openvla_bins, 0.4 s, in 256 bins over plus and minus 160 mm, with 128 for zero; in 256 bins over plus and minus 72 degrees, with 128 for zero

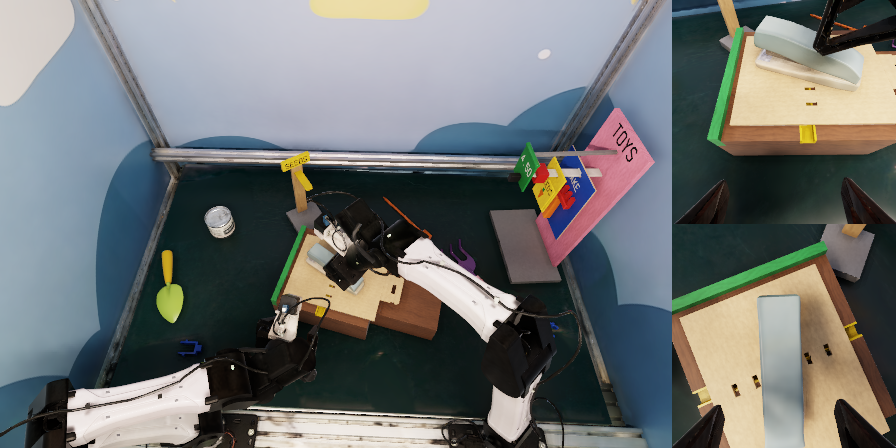R 13 88 897, -38 23 90, 63 -64 43, 75. L -84 215 842, 24 -31 92, 96 24 -17, 81. Camera 963, -1 -56 -83

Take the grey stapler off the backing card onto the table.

131 138 148 129 125 125 194 128 128 128 128 128 128 206
